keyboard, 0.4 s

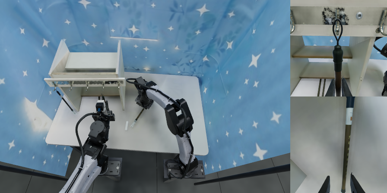R 4 892 488, -11 99 11, 86 15 -48, 30. L -190 702 398, -5 1 100, 100 0 5, 9. Camera 947, 2 85 53, 100 -2 0

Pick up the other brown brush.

R> r1 L> x9
